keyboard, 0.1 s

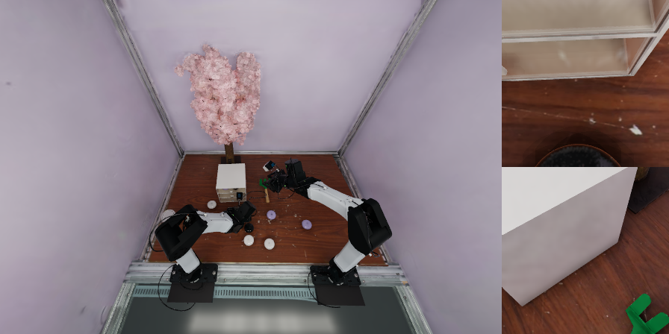R 78 701 501, -68 57 46, 56 0 83, 47. L -63 854 406, 0 75 66, 100 1 0, 70. Camera 876, -1 77 64, 100 1 0

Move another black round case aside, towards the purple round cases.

R> x1
